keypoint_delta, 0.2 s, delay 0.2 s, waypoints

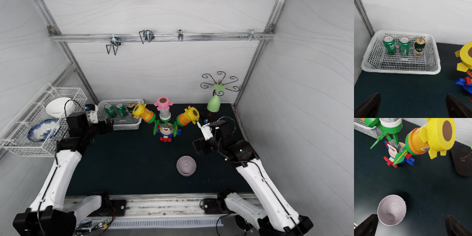R 121 598 370, -33 70 63, 88 -1 47, 88. L -387 593 478, 1 51 86, 100 -8 4, 87. Camera 882, 0 76 65, 100 0 0

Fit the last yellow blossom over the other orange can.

R501496502499502501509502501 L493502491481508507472493492
